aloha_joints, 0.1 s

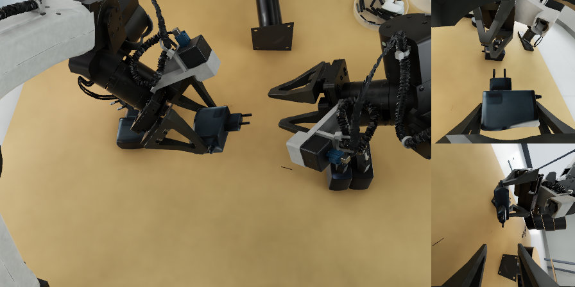R joints 27 93 41 17 -48 -91, 288 -25 123, 16 91 -39, 50 27 83, 48. L joints -16 114 77 -67 59 77, 268 83 108, -35 -79 -50, -90 13 43, 77. Camera -4 0 701, 38 10 -92, 3 -99 -10
[-0.281, 1.993, 1.343, -1.166, 1.028, 1.338, 0.82, 0.467, 1.627, 0.721, 0.290, -0.837, -1.594, 0.51]

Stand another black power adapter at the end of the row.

[-0.275, 1.995, 1.322, -1.146, 1.107, 1.354, 0.77, 0.477, 1.625, 0.719, 0.321, -0.901, -1.603, 0.52]
